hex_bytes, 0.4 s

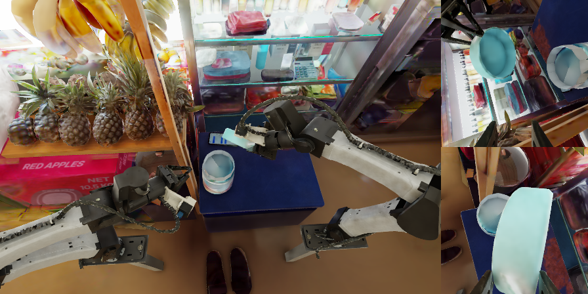R 91 626 401, -52 76 38, 25 -28 93, 44. L -112 629 299, 70 38 60, -32 92 -22, 33. Camera 1463, -1 85 53, 100 1 0

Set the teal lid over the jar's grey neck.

8057B38F87818755259437E47E879A7F97F37EFA42
